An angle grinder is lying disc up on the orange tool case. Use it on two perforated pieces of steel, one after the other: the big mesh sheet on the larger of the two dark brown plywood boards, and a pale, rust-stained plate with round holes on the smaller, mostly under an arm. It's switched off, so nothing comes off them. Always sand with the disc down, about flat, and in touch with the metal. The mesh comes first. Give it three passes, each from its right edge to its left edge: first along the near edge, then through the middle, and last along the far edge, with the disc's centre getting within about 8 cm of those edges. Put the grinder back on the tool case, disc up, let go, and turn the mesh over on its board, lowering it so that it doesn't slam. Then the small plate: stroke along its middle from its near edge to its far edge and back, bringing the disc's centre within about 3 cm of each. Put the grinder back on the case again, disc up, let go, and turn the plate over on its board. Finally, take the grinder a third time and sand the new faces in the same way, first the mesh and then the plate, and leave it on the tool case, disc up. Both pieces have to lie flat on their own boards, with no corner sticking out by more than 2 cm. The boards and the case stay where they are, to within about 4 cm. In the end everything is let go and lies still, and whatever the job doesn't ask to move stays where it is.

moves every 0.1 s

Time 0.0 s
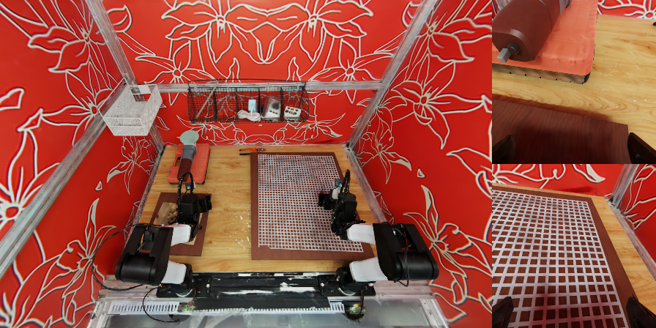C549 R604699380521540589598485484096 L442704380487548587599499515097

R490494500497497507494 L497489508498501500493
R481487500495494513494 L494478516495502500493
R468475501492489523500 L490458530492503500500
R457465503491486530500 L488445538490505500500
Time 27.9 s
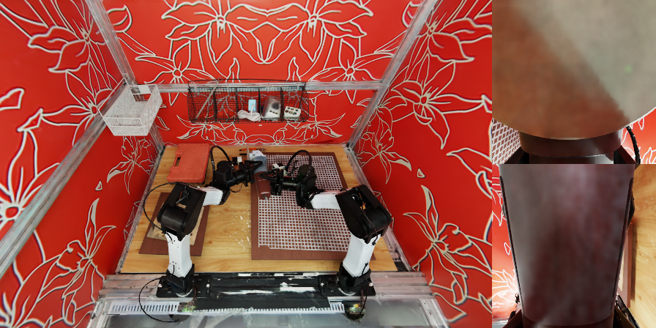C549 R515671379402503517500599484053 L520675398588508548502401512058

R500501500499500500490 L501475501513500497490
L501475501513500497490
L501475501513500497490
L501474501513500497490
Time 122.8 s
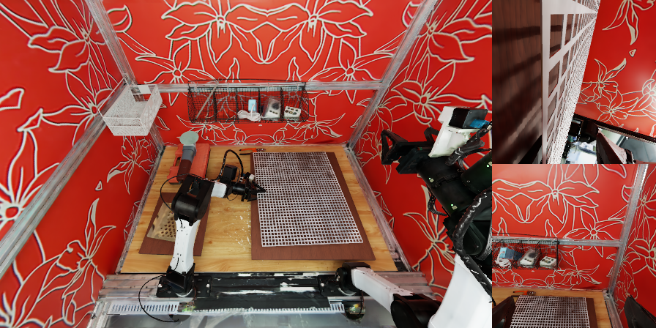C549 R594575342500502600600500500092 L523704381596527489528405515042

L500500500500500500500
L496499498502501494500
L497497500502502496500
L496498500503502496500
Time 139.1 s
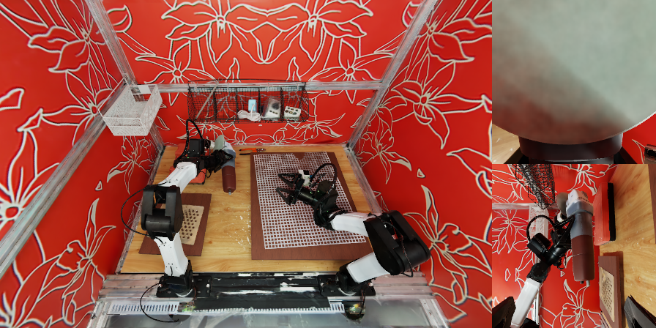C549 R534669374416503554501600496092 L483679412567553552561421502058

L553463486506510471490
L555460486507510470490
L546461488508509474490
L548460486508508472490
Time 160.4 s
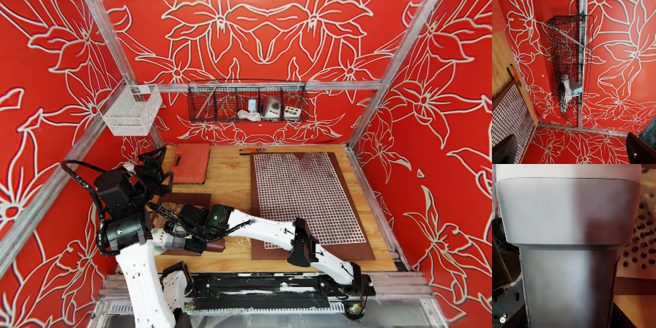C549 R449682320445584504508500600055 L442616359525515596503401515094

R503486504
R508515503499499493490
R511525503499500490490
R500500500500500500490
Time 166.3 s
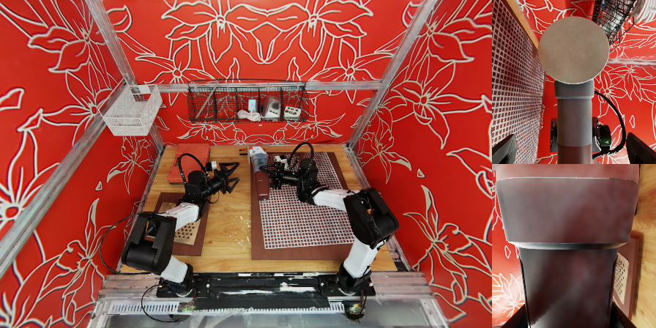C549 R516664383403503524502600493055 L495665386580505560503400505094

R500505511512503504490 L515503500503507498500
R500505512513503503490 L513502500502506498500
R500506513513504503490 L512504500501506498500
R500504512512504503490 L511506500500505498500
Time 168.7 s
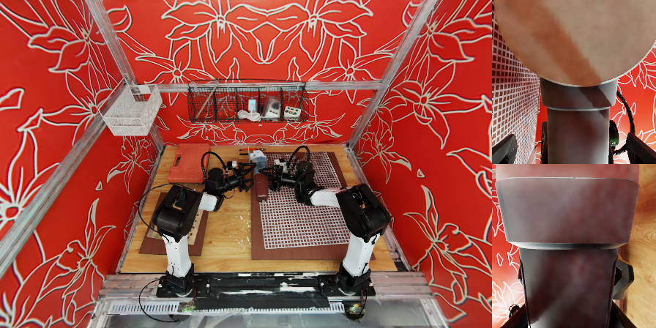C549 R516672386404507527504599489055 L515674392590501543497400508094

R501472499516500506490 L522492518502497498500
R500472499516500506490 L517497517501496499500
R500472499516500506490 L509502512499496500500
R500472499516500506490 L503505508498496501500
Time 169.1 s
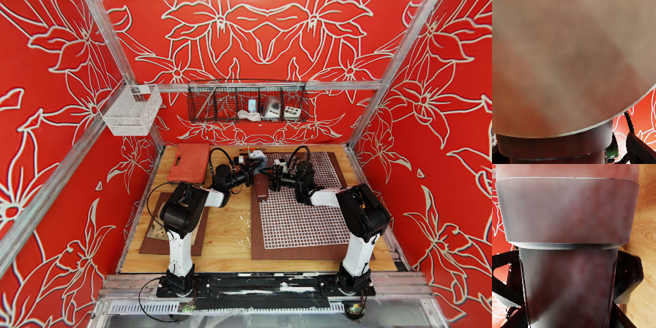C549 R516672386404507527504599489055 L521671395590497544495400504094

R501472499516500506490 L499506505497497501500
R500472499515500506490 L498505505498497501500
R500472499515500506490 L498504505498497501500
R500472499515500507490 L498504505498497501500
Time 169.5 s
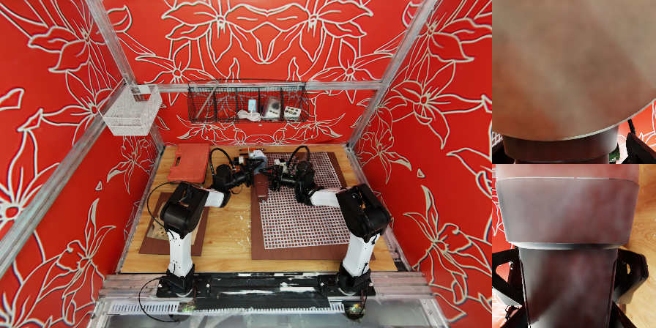C549 R516672386404507527504599490055 L521672396589498545496400505094

R501473499515500507490 L498503504
R501472499515500507490 L499502502
R500472499515500507490
R500472499515500506490
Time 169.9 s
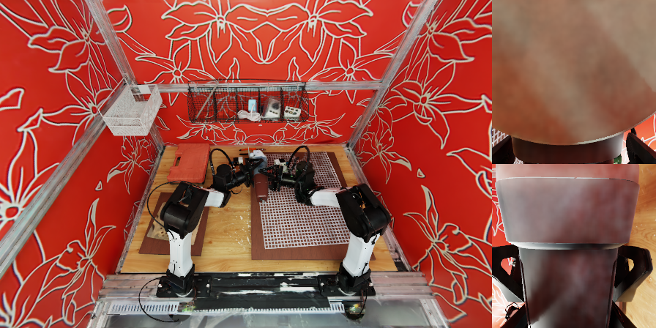C549 R516672386404507527504599490055 L521673397588500547496400507094

R500472499515500506490
R501473499515500507490
R500473499515500506490 L499499499501500500460
R500473499515500506490 L498499499500499500460
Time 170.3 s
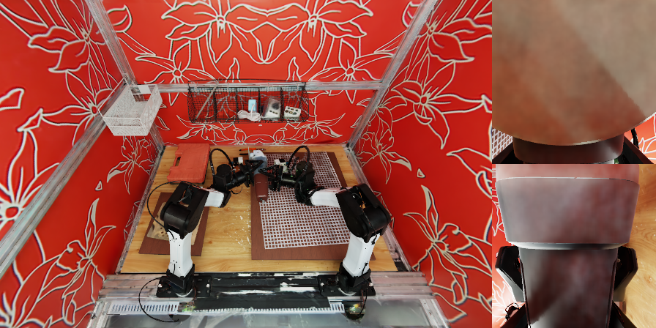C549 R516672386404507527504599490055 L521673397588500547496400507067

R500472499515500506490 L498499499500499500460
R501473499515500506490 L498498499501499500460
R502479499511500505490 L498495499502499499460
R502484499508499504490 L498492499504499499460
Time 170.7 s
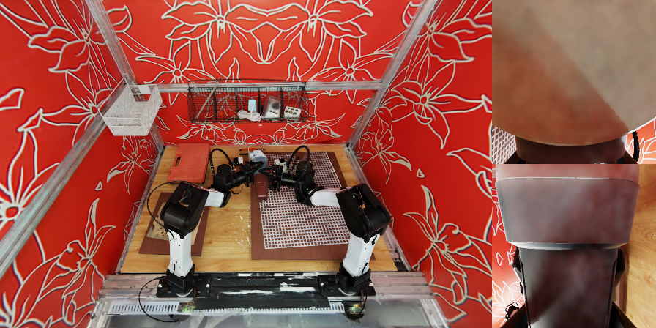C549 R516672386404507527504599490055 L521673397588500547496400507058

R502488498506499503490 L497489499505499498490
R502488498506499503490 L497489498505499498490
R503491498504499502490 L497488498506499498490
R503494498503498501490 L497486498507499498490
R503497498501498501490 L497484498508499497490
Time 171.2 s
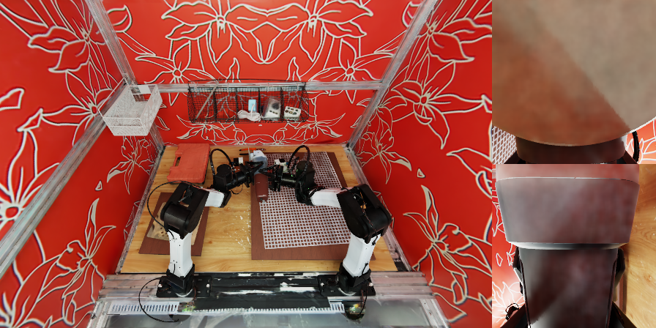C549 R516672386404508527505599489055 L521673397589500547496400508058

R504500498500498500490 L497482498509499497490
R504504498498498500490 L496481498510499497490
R504504498 L496481499511499497490
R503504498 L496481499511499497490
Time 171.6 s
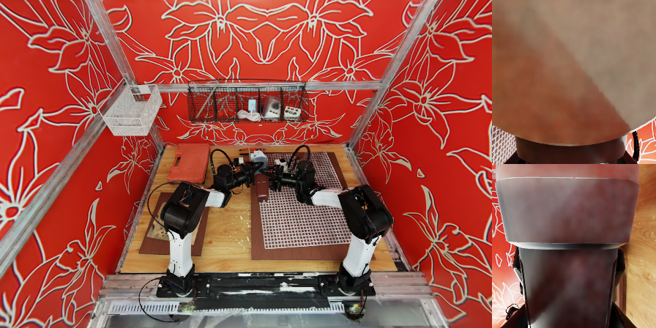C549 R516672385404508527505599488055 L522673397589500547495401509058

R503504499 L497481498511499498490
R502504499 L497481498511499498490
R502504499 L497481498511499498490
R502504499 L497481498511499498490
R502503499 L497481498511500498490
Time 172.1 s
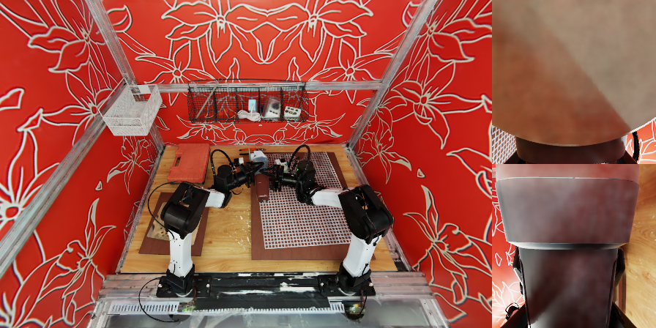C549 R517672385404509526506599488055 L522673396588500547495401509058

R501503499 L497481498511500498490
R501503500 L497482499510500498490
R501503500 L497482499510500498490
R501503501 L497483500509500498490
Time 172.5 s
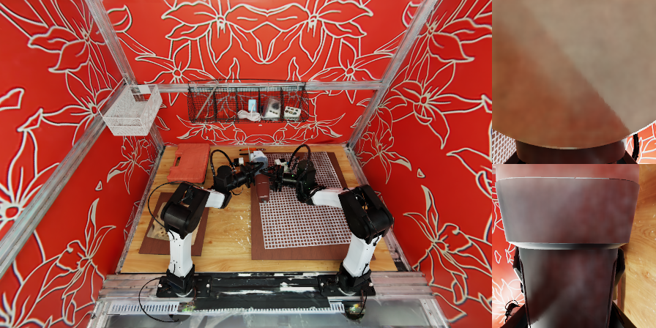C549 R517672385403508525506599490055 L522673396588499547495400507058

R501503501 L497483500508499498490
R501503501 L497484501508499498490
R500503502 L497485501507499498490
R500503502497501501490 L497486501506499498490
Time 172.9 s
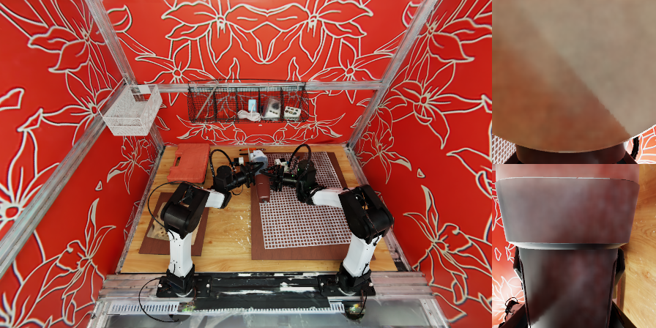C549 R517671384403508524506599492055 L522672396589498546495400505058

R500504502497501501490 L498487501505499498490
R500504503496501500490 L498487501505499498490
R500504503496501500490 L498488502505498498490
R500504503496502500490 L498488502504498498490
R500504503497502500490 L498488502504498498490
R500504503497502500490 L498488502504498498490
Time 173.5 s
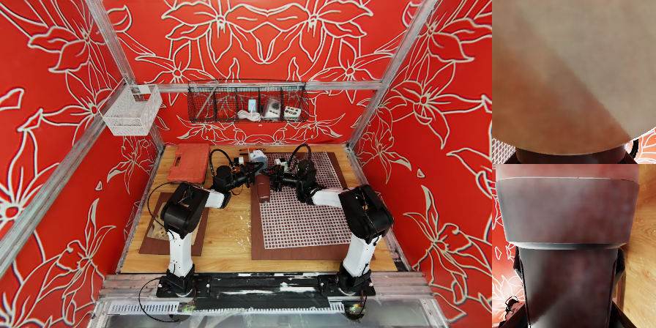C549 R517671384403507523506600492055 L522672395589497545495400504058

R500504503497502500490 L499488502504498498490
R500503502497502500490 L499488502504499498490
R500503502497501500490 L499488501504499498490
R500503501497501500490 L499488501504499498490
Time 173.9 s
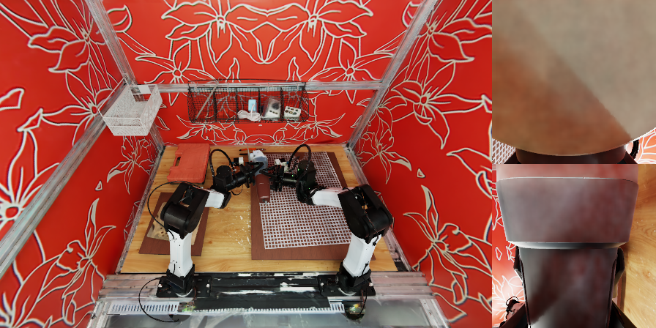C549 R517672384403507523505599491055 L522673396589498546495400505058

R500503501 L499488501504499498490
R501502501 L499487501505499498490
R500502501 L499487500505499498490
R501502501 L499487500505499497490
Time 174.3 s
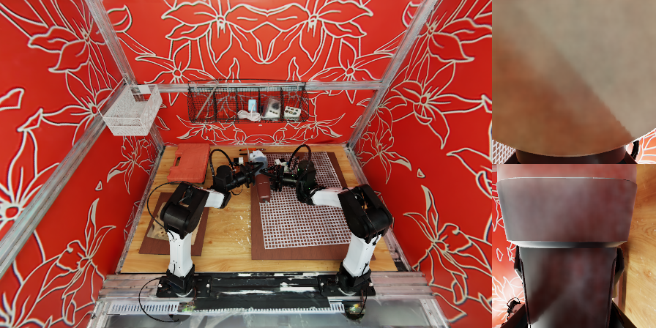C549 R517672384403507523505599490055 L521673396589499546496400505058

R501502501 L499487500505499497490
R503504499497499499540 L499480502503499494490
R506506497495498498540 L498474503500498491490
R520508493496497497532 L498474503500499491490
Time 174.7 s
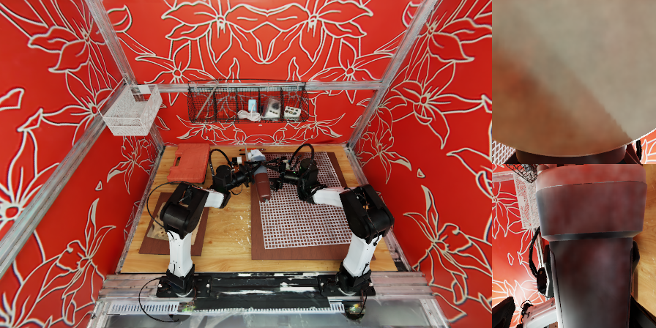C549 R519667387403503526499599485094 L520673398586499551496400504058

R531523485497496493500 L503473497499503490490
R529526482499495492500 L506474493500506491490
R532526478501495492500 L508475491500507491490
R530531473501493492500 L509473489501507491490
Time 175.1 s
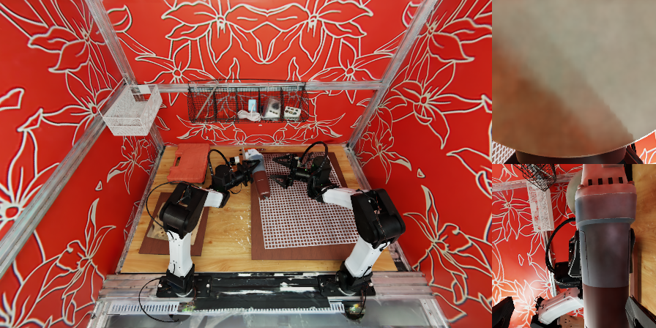C549 R530662386404501528497599486095 L518674400584500554496400506058

R529541471499492491500 L512472487502508491490
R521543471506491489500 L499473489502509498490
R509542469514489488500 L485475492502509506490
R494543467519488486500 L473477494503510513490
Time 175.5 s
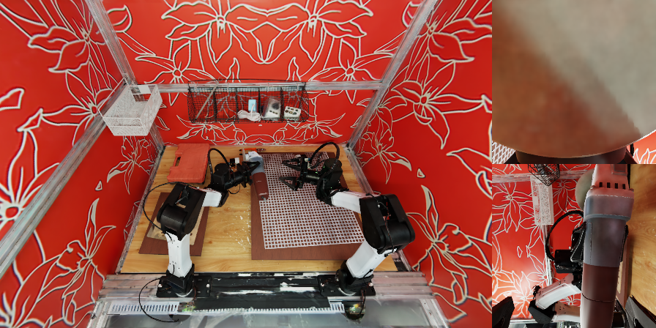C549 R538662382403501526500600494095 L516675398586508550502401512058

R485545469522488485500 L462475499505508516490
R480545471523489485500 L459476502506508518490
R477546472523489485500 L463480499505510519490
R476547471524489485500 L469486493502512519490
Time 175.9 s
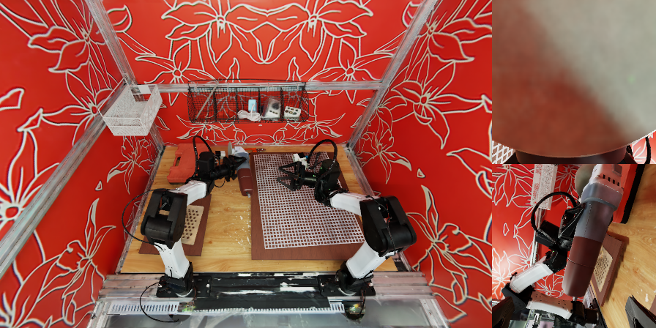C549 R535662379402502522506598517095 L501673403582522552520403510058

R477548472524489484500 L472491487500515518490
R478548473524490484500 L473494484497515517490
R478548474524491484500 L474494482496515516490
R479546474525491484500 L473493484496514515490
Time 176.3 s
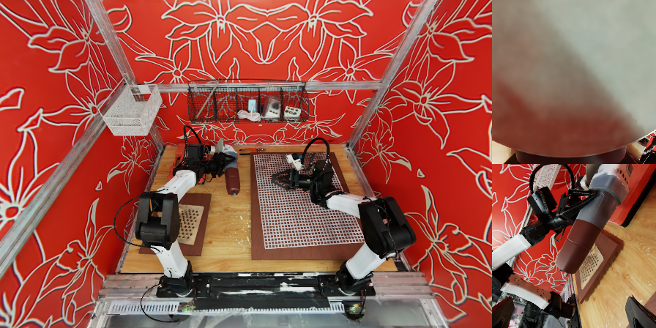C549 R528664374401505516512589544095 L485674405574545550547412509058

R479546474526491484500 L472493488496513515490
R480546474526491483500 L472497493496511515490
R480546475526490483500 L471505496494510515490
R486544478518492485500 L485514493491509508490
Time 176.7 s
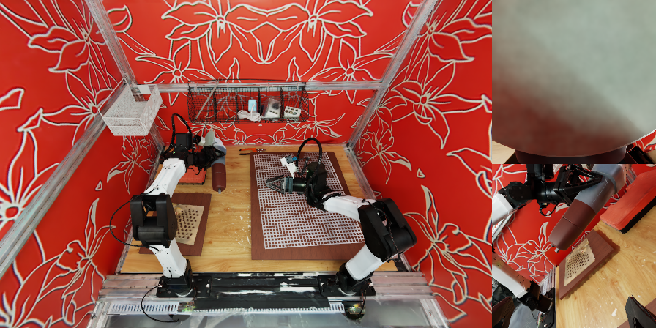C549 R523665371401508514515576564095 L473667407565556552564423502058

R486543479518492485500 L485526495487508508490
R486542478520491485500 L483532496485507509490
R487540478517491486500 L489527496486507505490
R486540477518490485500 L486522500489506506490
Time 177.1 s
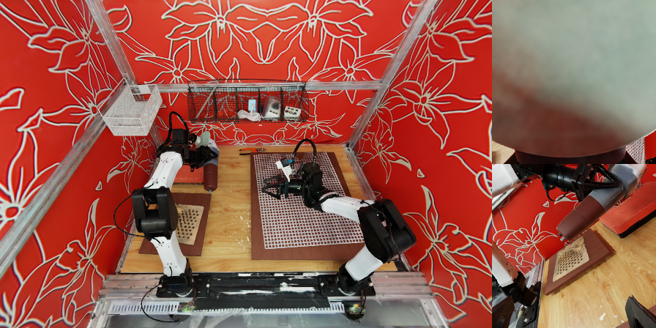C549 R518667369401511512517560578095 L462673411552570550579438504058

R486541477519491485500 L481519503490505507490
R487541477517491485500 L485516503491505506490
R487541477517490485500 L482519506491504507490
R488542477518490484500 L481523506490504508490
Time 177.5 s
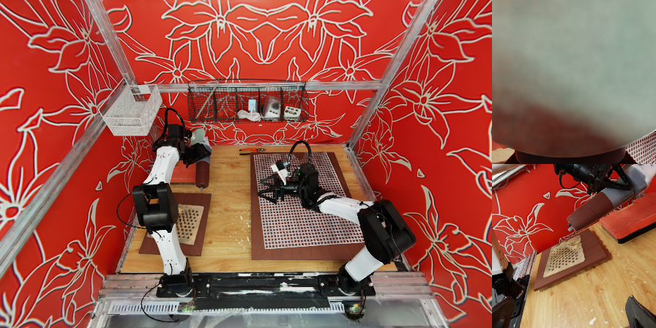C549 R514667367402514512517545587095 L452674416539576551588453503058

R488542477517490484500 L484525504489504507490
R488543475518490484500 L481527506489503508490
R488544475519490483500 L477528506489503510490
R489543475518490484500 L479526506489502509490
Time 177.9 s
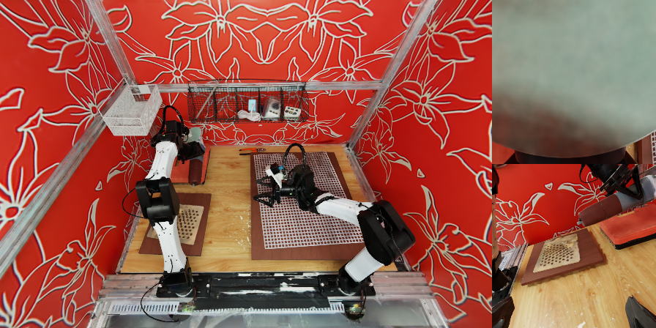C549 R510668365402517512517529594095 L442678423526582551595468503058

R489543475519489483500 L476526508491502510490
R489543475519489483500 L474526508491501512490
R490543476518489483500 L476526506491501511490
R489545474520489482500 L476529508491501511490
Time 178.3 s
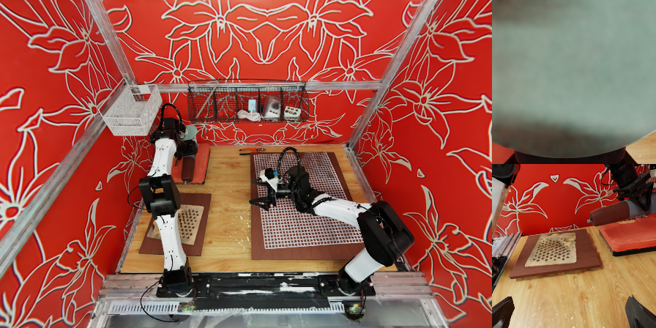C549 R506668362403519512515511598095 L431681430511585552599485503058

R489546474522489481500 L475533510491500511490
R491546474519489482500 L481531506490500508490
R491545474521489481500 L490537505491500504490
R490546474523488480500 L497541503490500501490
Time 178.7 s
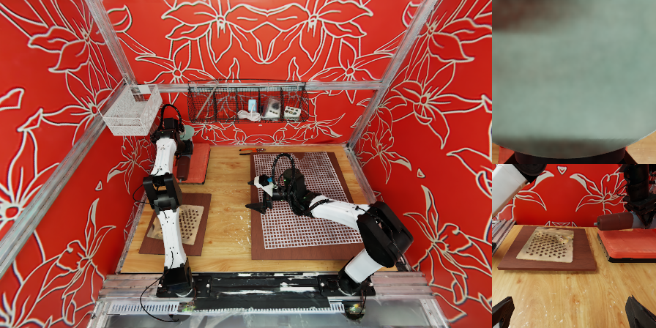C549 R502669360403522514512491599095 L424687435501586551600497503058

R487546472526487479500 L503543503492502500490
R487547471528487478500 L505543506495504500490
R487547473529487478500 L505536505497505501490
R488547474530488478500 L505530506498506501490
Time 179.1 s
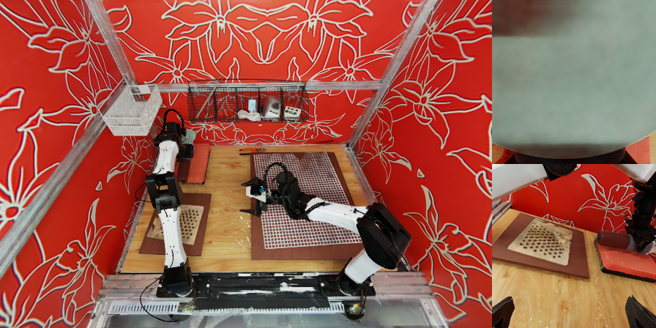C549 R496668356404524515506466594095 L422695438499587550600501500058

R489545476529488479500 L505523503497504500490
R491546478526489479500 L506520501497503499490
R493546480523489480500 L506519498496501498490
R496547482517490481500 L506519496495501497490
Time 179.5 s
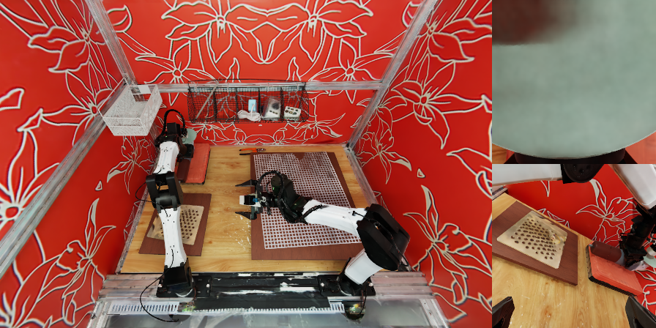C549 R492667354405524518503448585095 L422695440499585552600503497058

R497549482515491481500 L507519495494500497490
R496549481515491481500 L507520494494500496490
R495549480516490481500 L507519494494500496490
R494549480516490480500 L507518494494500496490
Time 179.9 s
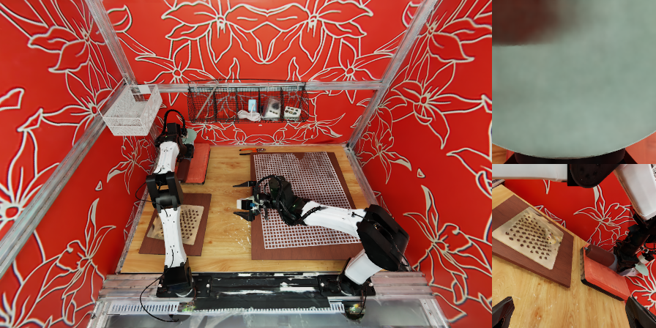C549 R490666353405523520501437578095 L422695440499585552600503497058

R496550482515490480500 L507517494494500497490
R498551483511491481500 L506517494494500497490
R500554484508491481500 L506515494495500497490
R501555484506491481500 L505511494495500497490
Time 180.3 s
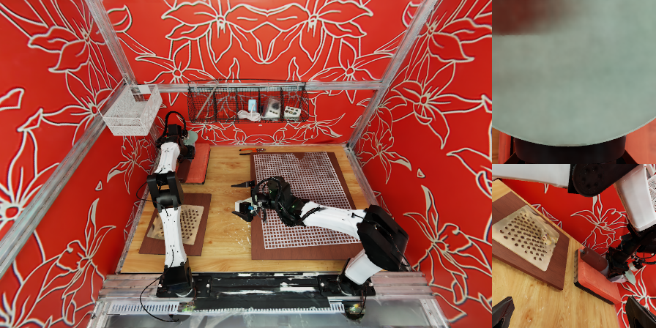C549 R488665353405522522501431573095 L422698440500586551600502497058

R501556483505491480500 L504506494496500498490
R501557483504491480500 L504505494497500498490
R503554484503492481500 L504505494497500498490
R506545487503493483500 L503505494497500499490
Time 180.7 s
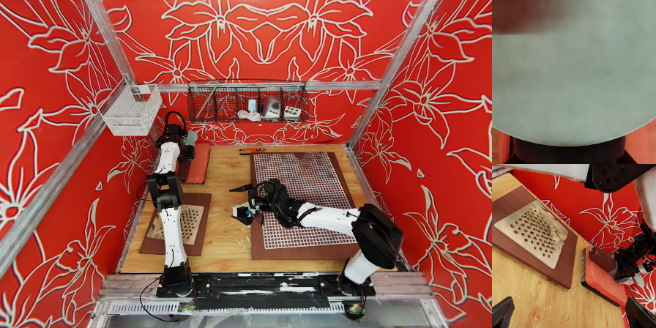C549 R487671351406528519494431572095 L422698440500586551600501498058

R508535490503495486500 L503505494497501499490
R507527492503495489500 L503505495497501499490
R505520494503496492500 L503505495497501499490
R504513496503497494500 L503505495497501499490
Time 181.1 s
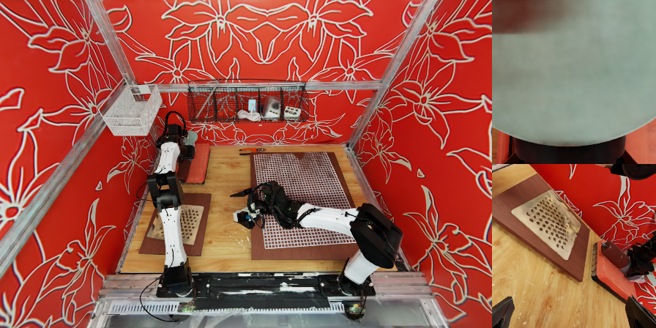C549 R489677349408536517486431571095 L423698440500586550600501498058

R502507497502498497500 L503505495
R501503498 L502505495
L502505495
R499498499 L502504495
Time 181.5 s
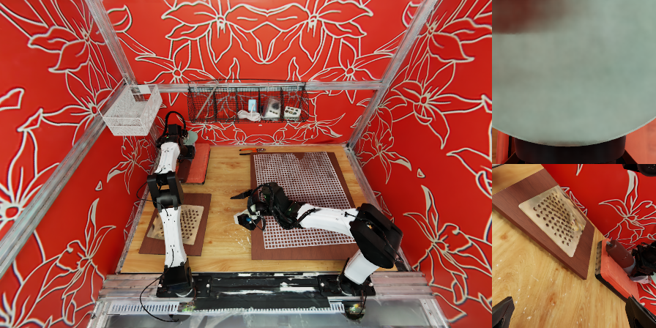C549 R489679349409538516483430570095 L423698440500586550600501498058

R499497499 L502504495
R499497500 L502504495
R499497500 L502504496
R499497500 L502504496
R500497501 L502504496
R500497501 L502504496
R500497501 L501504496
R500497501 L501504496
R500497501 L501504496
R500498501 L501504497
L501504497
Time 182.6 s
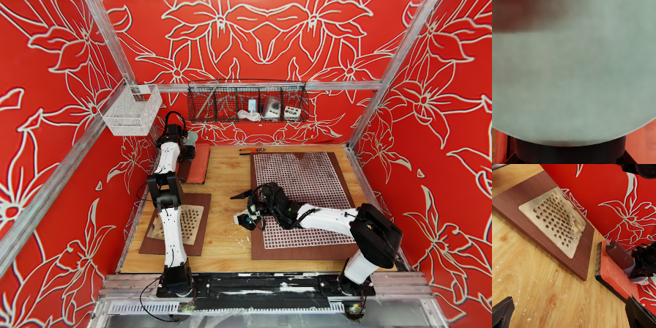C549 R489679348409538516483430570095 L423698440501587550600500498058

L500503498
L500498504502500501533
L499493509506500501533
L498478503507500501528
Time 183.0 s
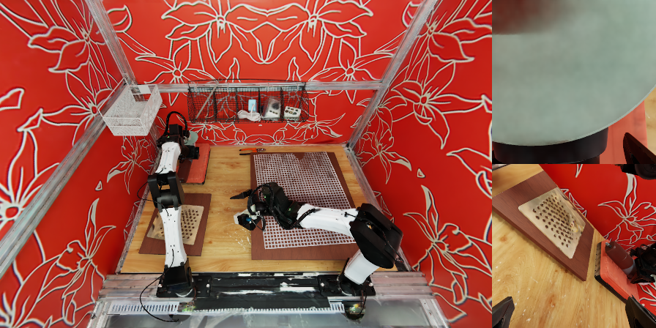C549 R489679348409537516484430570095 L426698439505587549600497495089

L488464497508497504500
L482453479507497505500
L481447465505497505500
L480465445500499504500
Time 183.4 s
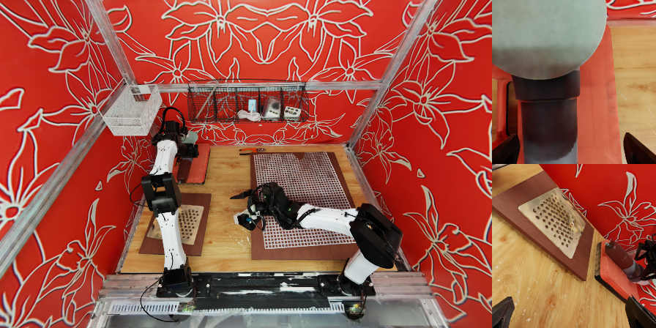C549 R489679348409537516484430570095 L428685430508585551600495493089

L477488434496499504500
L474514424491499504500
L471524425490500504500
L470525427491501504500
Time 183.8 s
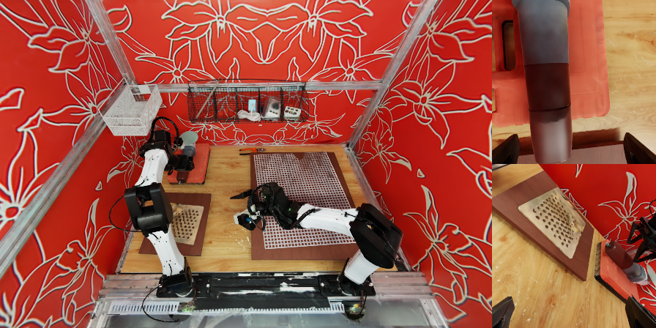C549 R489679348409537516484430570095 L427684404512590542599491490089

L470523427492502504500
L466526424491502504500
L463531421489503504500
L458538422488503504500
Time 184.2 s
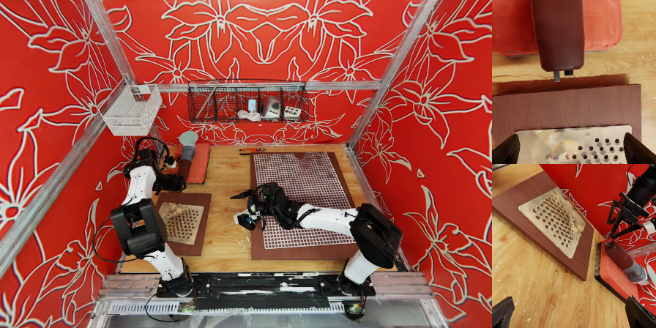C549 R489679348409537516484430570095 L420689378516593533599487489089

L455542422487504503500
L458541432487505503500
L462537441489506503500
L475526462492506503500
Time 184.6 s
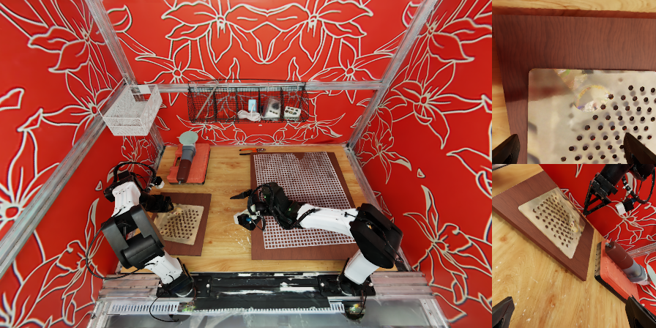C549 R489679348409537516484430570095 L409698358519596523598483490089

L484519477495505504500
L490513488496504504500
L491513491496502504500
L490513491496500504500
